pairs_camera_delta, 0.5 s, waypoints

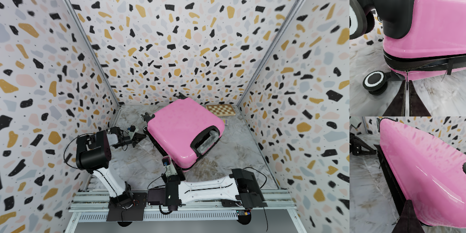R -7 252 621, -1 -42 91, 94 -31 -13, 0. L -215 139 815, 88 -17 44, 44 61 -65, 6. Camera 802, 1 -64 -77

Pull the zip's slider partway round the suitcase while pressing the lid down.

R: position x=+0 y=-1 z=+0 rotation rx=+0.1 ry=-0.1 rz=-0.1 grip=+1 | L: position x=+2 y=+7 z=-1 rotation rx=-0.2 ry=+0.3 rz=+0.0 grip=-6
